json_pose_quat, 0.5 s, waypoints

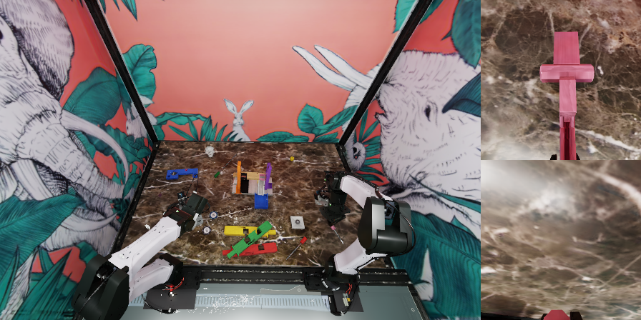R 201 -343 63, -29 -13 -95, 37 -93 1, 13. L 217 269 66, 46 22 -86, 40 -91 -2, 8. Camera -129 56 874, 64 -1 -77, 1 -100 1
{"right": {"position": [0.201, -0.343, 0.063], "rotation": [0.035, 0.969, 0.184, -0.158], "gripper": 0.013}, "left": {"position": [0.217, 0.269, 0.066], "rotation": [0.062, -0.944, -0.197, -0.255], "gripper": 0.008}}

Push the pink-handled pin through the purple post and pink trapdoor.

{"right": {"position": [0.258, -0.295, 0.078], "rotation": [-0.030, 0.978, -0.121, -0.170], "gripper": 0.000}, "left": {"position": [0.225, 0.087, 0.086], "rotation": [0.040, -0.931, -0.088, -0.352], "gripper": 0.000}}
